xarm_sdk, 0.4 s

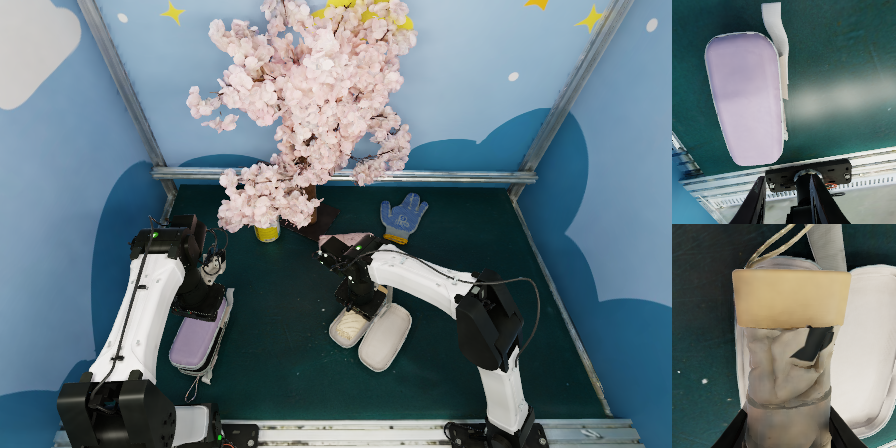R 271 -18 74, 4 -6 -100, -57 -82 3, 49. L 208 316 178, -1 0 -100, -21 -98 0, 31. Camera -122 67 891, 63 -3 -78, -1 -100 3
right.set_servo_cartesian([271.1, -18.4, 73.5, 178.4, -3.8, -34.7])
right.set_gripper_position(462)
left.set_servo_cartesian([208.3, 315.7, 177.9, 179.9, 0.3, -12.2])
left.set_gripper_position(288)

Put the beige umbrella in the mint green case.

right.set_servo_cartesian([277.5, -21.6, 58.4, 179.0, -5.4, -36.2])
right.set_gripper_position(401)
left.set_servo_cartesian([208.3, 315.7, 177.9, 180.0, 0.2, -12.2])
left.set_gripper_position(281)
